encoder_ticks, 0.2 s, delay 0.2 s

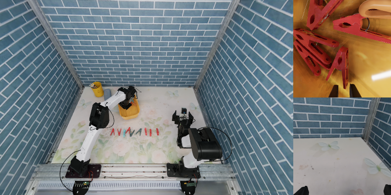R joints 1 89 10 71 13 -4, 359 -341 128, 97 -22 -13, -20 -97 11, 92. L joints -27 148 132 -71 -20 10, 479 123 27, 22 28 -94, -57 -75 -35, 15. Camera -127 -67 879, 64 -1 -77, 0 -100 1
2059,3057,2162,2858,2195,1999,92,1737,3731,3555,1243,1820,2165,15

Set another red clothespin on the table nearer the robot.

2059,3057,2162,2858,2195,1999,92,1738,3762,3573,1231,1820,2164,17
